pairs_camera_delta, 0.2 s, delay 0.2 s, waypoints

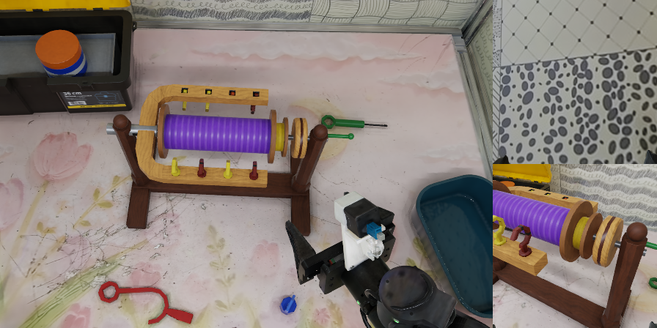R 104 72 647, -45 -67 59, 89 -39 23, 88. L -383 -342 620, 59 -75 28, -10 28 96, 77. Camera 843, 4 -43 -90

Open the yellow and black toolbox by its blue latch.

R: position x=+0 y=+0 z=+0 rotation rx=+0.0 ry=-0.2 rz=-0.1 | L: position x=-3 y=+14 z=+76 rotation rx=-12.7 ry=+4.0 rz=-0.9 grip=-1
